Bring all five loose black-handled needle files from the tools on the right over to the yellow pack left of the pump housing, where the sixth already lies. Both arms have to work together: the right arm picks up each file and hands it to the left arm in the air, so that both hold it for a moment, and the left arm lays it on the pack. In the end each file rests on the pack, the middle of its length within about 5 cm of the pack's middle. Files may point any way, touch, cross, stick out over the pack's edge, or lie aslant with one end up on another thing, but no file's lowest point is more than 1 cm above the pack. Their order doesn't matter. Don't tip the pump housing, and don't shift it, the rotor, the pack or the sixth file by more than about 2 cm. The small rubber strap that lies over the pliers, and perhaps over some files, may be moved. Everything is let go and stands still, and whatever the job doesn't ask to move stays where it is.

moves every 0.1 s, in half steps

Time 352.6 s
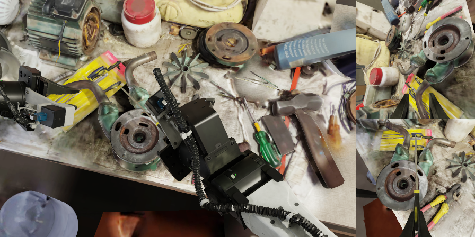C568 R495665313453571552571495570005 L453664326576559525478561424027

R451484493499438510496 L552536479509530495500
R456484486497446510496 L544536482503524495500
R465484479497458510496 L530532482499518496500
R469484478495464511496 L528530482495514497500
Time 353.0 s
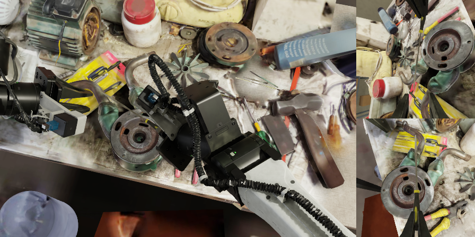C568 R491665315443571543556495583005 L458665326578558523472566430027

R473484479495468509496 L526532482491510495500
R474484485495470509496 L528538480490510497500
R476486485495470509496 L526540480488508498500
R476488483493470509496 L526538480486506498500
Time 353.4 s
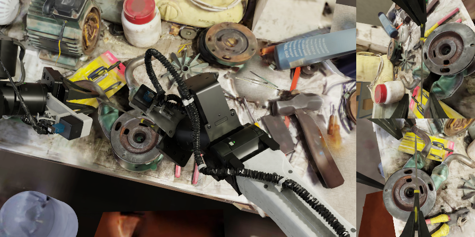C568 R490665316440571537547494588005 L462666326580557521470568433027

R477486481493472509496 L522538483486502498500
R479486479493478511496 L516536482486502498500
R483484476493482511496 L508536485484500500500
R483484478493486511496 L504534485484500500500
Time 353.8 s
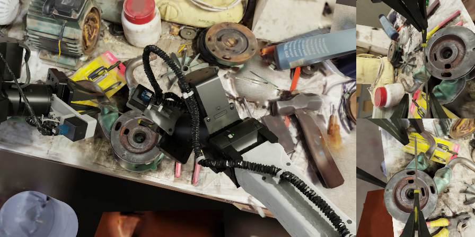C568 R489665316437571533542494591005 L463667325580556521470568434027

R485484480493488509496 L504534485484500502500
R485484480493488509496 L504534485486502502500
R488486484493490509496 L504534483486502502500
R490492485495494507496 L504530485486502502500
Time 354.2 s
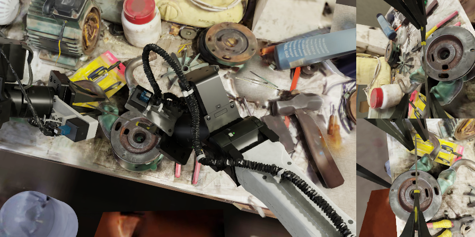C568 R488664315435570529539497592005 L464669325580557519470566431027

R493492491497496506496 L502520488490500501500
R495494495 L501508494
R498494498 L499502496
hold
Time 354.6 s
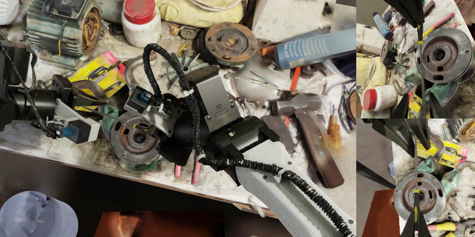C568 R487663314433569527537500593005 L464671324580558517469564429027

hold
hold
hold
L500500498500500498473
L500500498500500498473
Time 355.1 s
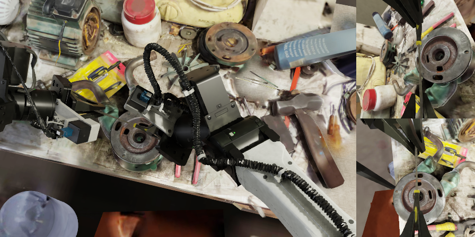C568 R487663314433569528537499593005 L464671323580558517469563429006

L500498500500502498491
L500496502
L502496502
L502496500
L502496500
L502496500
L504496499
L504496499
L502496500
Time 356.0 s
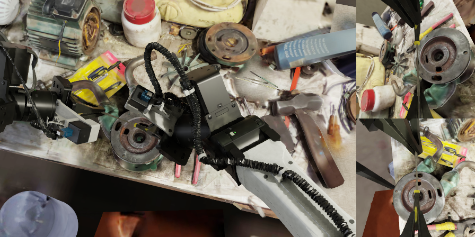C568 R487663314433569528538500593005 L464671323580558517469563428002

L502494500
L502494500
L502494500
L502494500
L502494500
L502494500
L502494500
L502496500
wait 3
R498504500500500500518 L500500500
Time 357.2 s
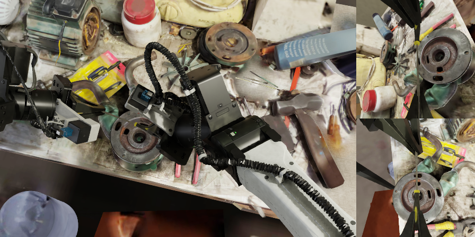C568 R487663314433569528538499593006 L464671323580557516469564429002

R498504500500500500518 L498500500
R508488497500500500513 L479500497496494501499
R519474493 L457504498493486505499
R542466480 L437504498485472506499
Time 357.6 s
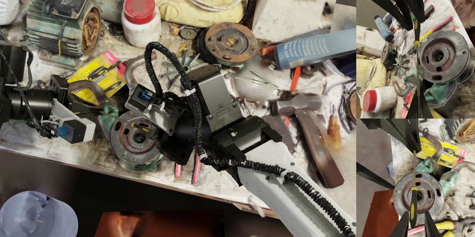C568 R488661314433568529538499592021 L462670323581556516471563428002

R564460469 L428500494478462505499
R583474460 L426502488473456506499
R588492452494496499500 L425512482462452505499
R584506446490492497500 L423524480456448506499
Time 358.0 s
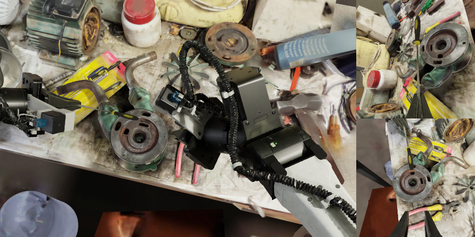C568 R501655311434567534541495591021 L452666324579556526484558420002

R579510443490490499500 L420528479454446506499
R569506446490490501500 L418530477455444508499
R561504447490490501500 L416530479453444510499
R546502453490488503500 L416532479453444510499
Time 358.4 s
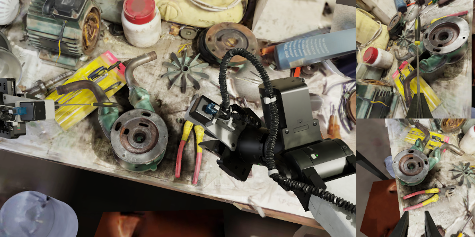C568 R513654306435568534542495591021 L442665323573560533504545411002

R538504454490488503500 L416530479453444510499
R523508461490490503500 L417526481455444510499
R510510466490490503500 L415522483459444512499
R498508472491492505500 L417526487461444511499
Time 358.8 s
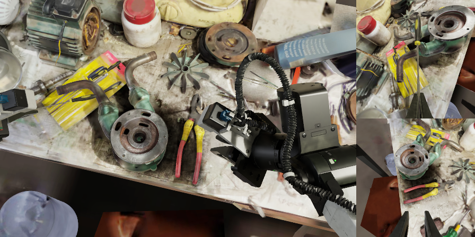C568 R517654304435569533540494591021 L432667321565566537525527407002

R497508476491492505500 L419532487461444511499
R499506478489494506500 L427546486461446511499
R499504480491494505500 L434558487459446512499
R500504482490496503500 L446572487459444512499
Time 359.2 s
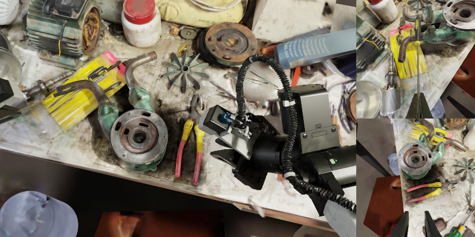C568 R517655302433568530538497592021 L424670320556572540544515412002

R498504488494498503500 L455588484455442510499
R499502492 L464610485459448510499
L469612494469458510499
L472602500480466513499
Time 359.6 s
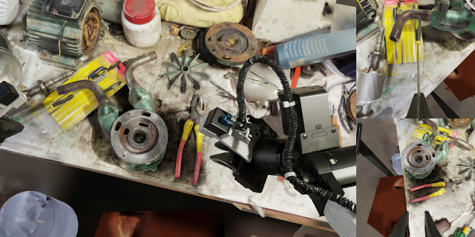C568 R516655301432568528537499593021 L422682317550579535560497420002

L482580513490476514499
L489562522496480515499
L493552525500484514499
L493548519500486514499
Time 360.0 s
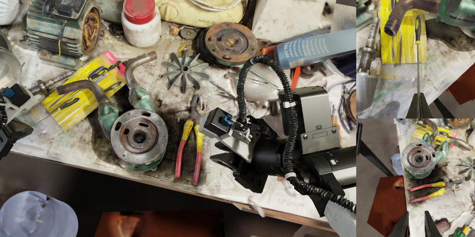C568 R516655301432568528537499593021 L424689319549580535562496422002

L488544516498486514499
L485542512498486514499
L487540508498486512499
L487540506498486512499
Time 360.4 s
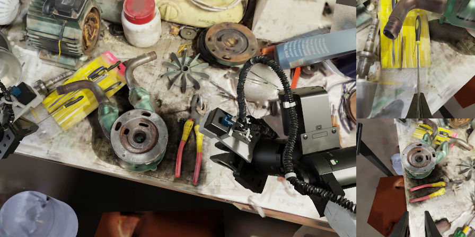C568 R516655301432568528537499593021 L425692321548580536563497422002

L487540506496486513499
L486538504496486513499
L484534502496486513499
L482530498498486512499
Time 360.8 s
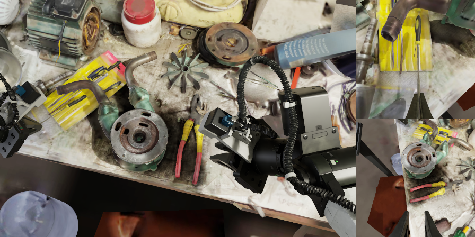C568 R516655301432568528537499593021 L426694323548580536563497422002

L479528497496488513499
L479528495496488513499
L479528495496488513499
L479526495496488513499
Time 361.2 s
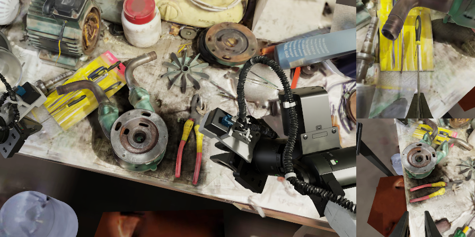C568 R516655301432568528537499593021 L426695322547580537564497423002

L481522494496490513499
L486516498497492510499
L490508501499494506499
L494504501
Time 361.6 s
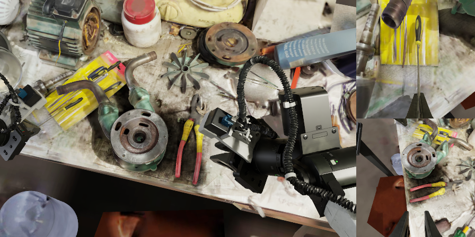C568 R516655301432568528537499593021 L424697322542583537567499426002

hold
hold
hold
hold
L523502519
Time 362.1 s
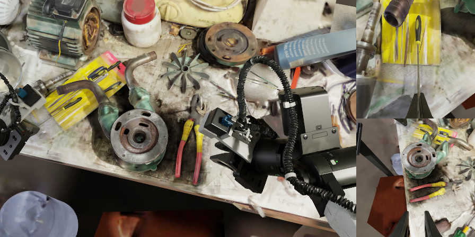C568 R516655301432568528537499593021 L424697322541583537568499426002

L546502538
L542500539
L536488556506498501499
L530486560506494501499
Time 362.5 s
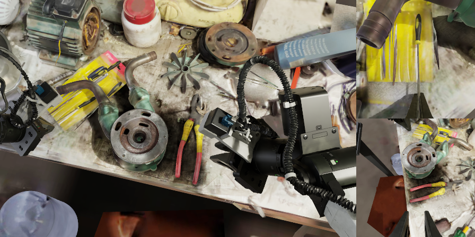C568 R516655301432568528537499593021 L431700325543584534566497425002

L533486564506494503499
L523486549506496501499
L516488542506494501499
L514488541506494501499
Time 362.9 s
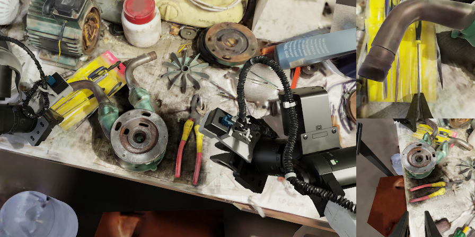C568 R516655301432568528537499593021 L436700330543584534566497425002

L518490542506496501499
L516490540506498501499
L513490537504496501499
L513490533504496501499
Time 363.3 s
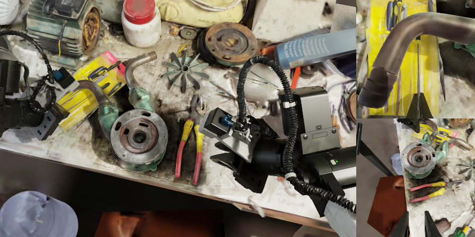C568 R516655301432568528537499593021 L438700333543583535567497425002

L512490531
L512490531
L508490529
L504490526
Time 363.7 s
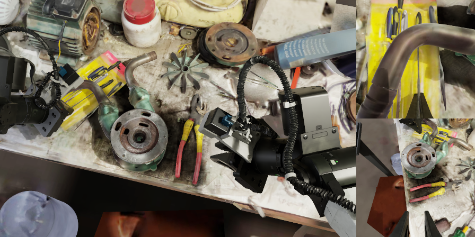C568 R517655301433568528537499593021 L440700335542583535567497426002

L501490520
L500490518
L500490518
L500490518
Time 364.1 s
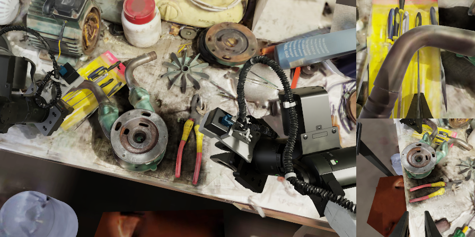C568 R517655301433568528537499593021 L440700336542583536567498426002

L500490516
L502492512
L501494506
hold
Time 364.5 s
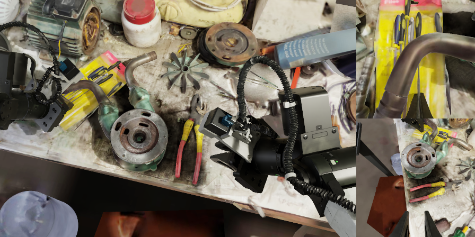C568 R517655301433568528537499593021 L440699338541583537568500427002

hold
hold
L502500498500502500514
L502500498500502500508
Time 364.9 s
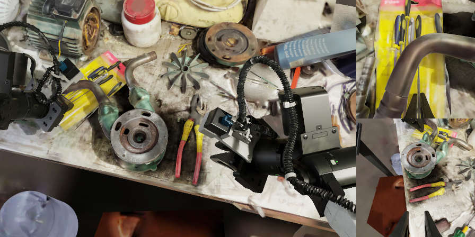C568 R517655301433568528537499593021 L440699338541583537568499426008

L502500498500502500505
hold
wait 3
L496492499
L495484497
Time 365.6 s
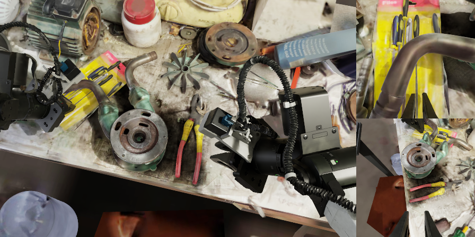C568 R517655301433568528537499593021 L441699337542583537567499426010

L493468479504496497500
L491452461507492493500
L492460443511488490500
L497486432507486491500
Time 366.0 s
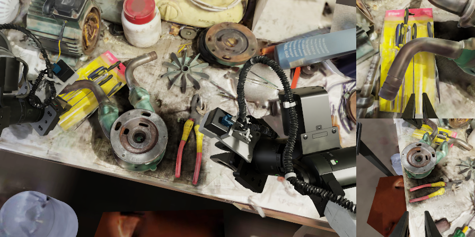C568 R517655301433568528537499593021 L440693333542580542569502428010

L501512435501488492500
L503512459503490494500
L505506477507492493500
L504502487511492494500
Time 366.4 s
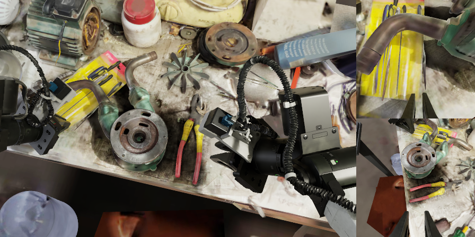C568 R517655301433568528537499593021 L440696325542580542572498431010

L505506489509494495500
L505506489510496497500
L503504492510496497500
L503504490510496497500
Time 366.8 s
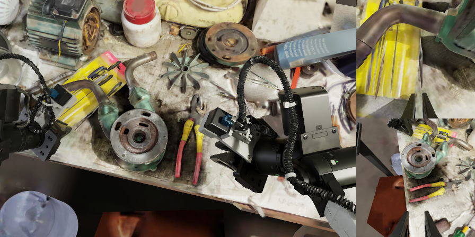C568 R517655301433568528537499593021 L440698323543579543573498431010

L503504490508496497500
L503500494508496497500
L504496497510496497500
L502494498508496497500
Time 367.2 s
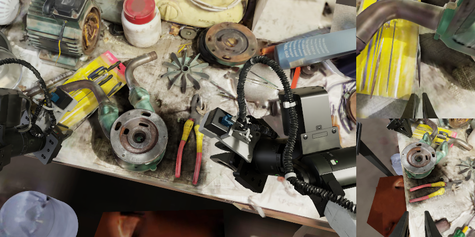C568 R517655301433568528537499593021 L441700322543579544573498432010

L502494498508498497500
L500492498508498497500
L500492498508498497500
L500494498
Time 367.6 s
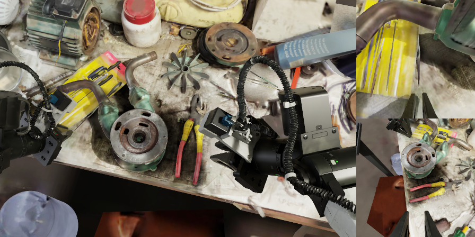C568 R517655301433568528537499593021 L441699322543578546574499432010

L502496500
hold
hold
hold
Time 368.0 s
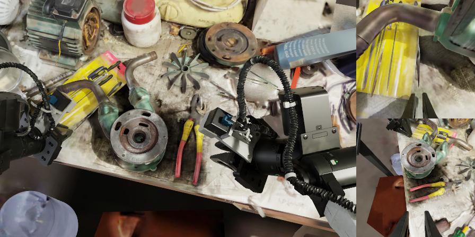C568 R517655301433568528537499593021 L441699322543577547574500433010

hold
L502504498
L503508495
L501510496
L500512498
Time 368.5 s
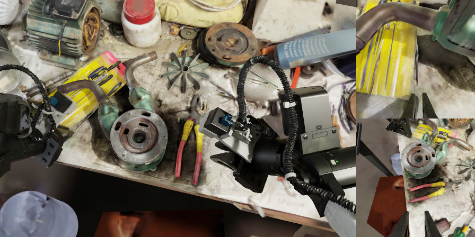C568 R517655301433568528538499593021 L441699322543576548574500433010

L498514500
L498516500
L498520500
L498524498494500503500
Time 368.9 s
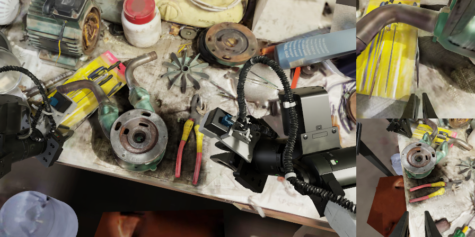C568 R517655301433568528538499593021 L441700322544576549574501433010

L497524496494500503500
L497522496
L499520496
L499518496
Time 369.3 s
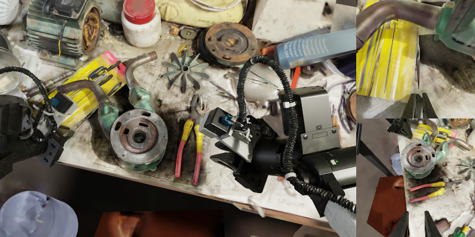C568 R517655301433568528538499593021 L441701323543576549574501433010

L499516496
L497516494
L497516494494500501500
L497512494
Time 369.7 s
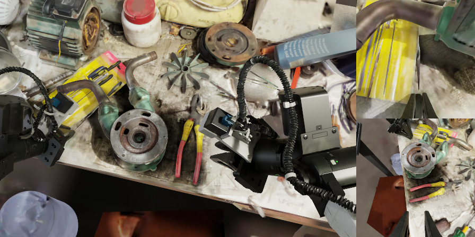C568 R517655301433568528538499593021 L441701323543576549574501433010

L497512492
L500500500500500500500
hold
L500498498
hold
L504498501
L508496503
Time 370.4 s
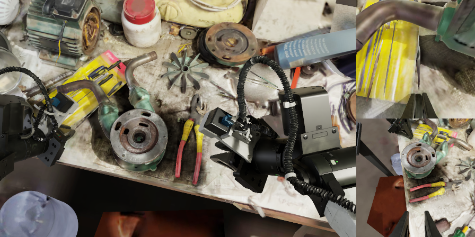C568 R517655301433568528538499593021 L442701323543575549574502433010

L513496506
L516496512
L512492516
L513492520
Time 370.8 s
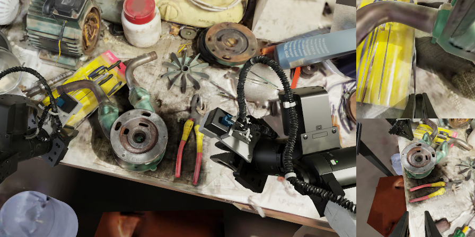C568 R517655301433568528538499593021 L443702323544576549573501432010

L513494520
L513492518
L513492518
L513494520
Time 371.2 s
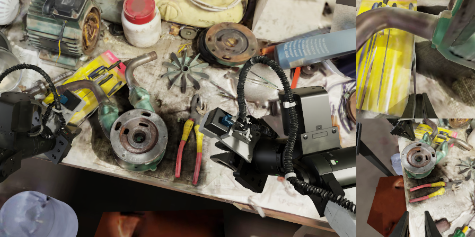C568 R517655301433568528538499593021 L445702325544576549573501432010

L513494520
L508494515
L504494512
L501494510
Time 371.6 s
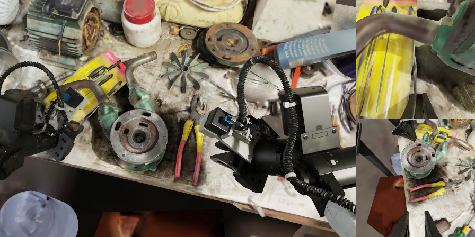C568 R517655301433568528538499593021 L446702326544575549574501432010

L501494510
L501494510
L501494508
L503494506
L503494504
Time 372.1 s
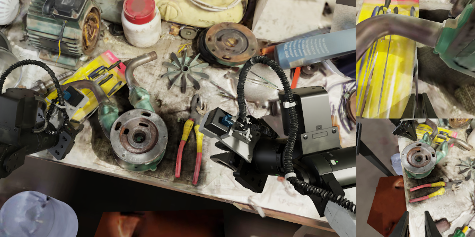C568 R517655301433568528538499593021 L446702327543576549574501433010

L503494504
L500496502
L500496502
L500496502
L500496502
L500496502
L500496502
L500496502
L500496502
L502496502
L502496502
L502496502
hold
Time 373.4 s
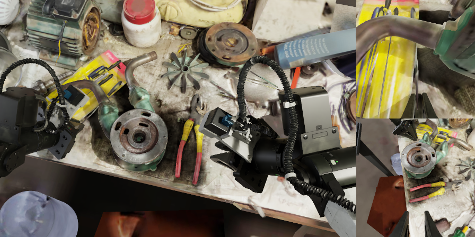C568 R517655301433568528538499593021 L446702327543576549574501433010

L500498500502500500495
L500498500502500500495
L500498500502500500495
hold
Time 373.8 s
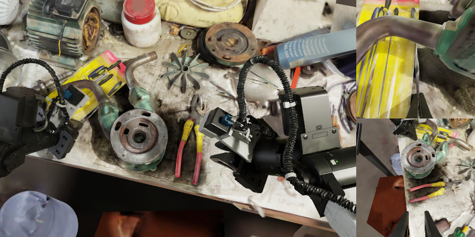C568 R517655301433568528538499593021 L446702327543576549574501433002

hold
hold
L500498500502500500507
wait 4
L500496500
L500490500
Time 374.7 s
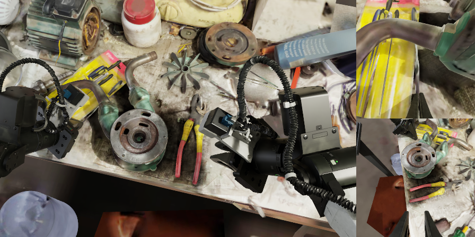C568 R517655301433568528538499593021 L446701327543575550574502433002

L493488505500504500500
L485488510498508500500
L484494512494514501500
L484496514496516501500
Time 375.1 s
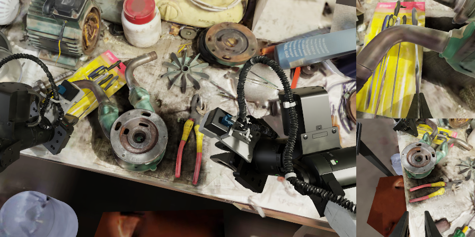C568 R517655301433568528538499593021 L444699329543575551574503433002

L491500509494520499500
L498510498492518499500
L499518496490518499500
L497520496490516499500
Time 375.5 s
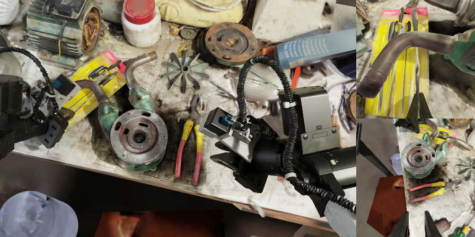C568 R517655301433568528538499593021 L442697332546574550570505429002

L494522501490516499500
L496518501490514497500
L501516496490512497500
L505514491490510497500
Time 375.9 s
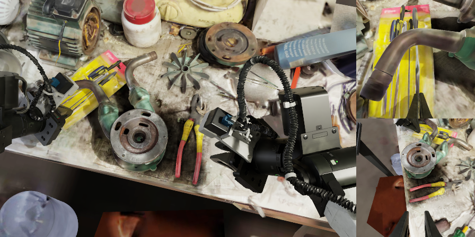C568 R517655301433568528538499593021 L441698333547574548568505426002

L505514489490508497500
L505514491490508497500
L505514491490506497500
L503512492492506497500
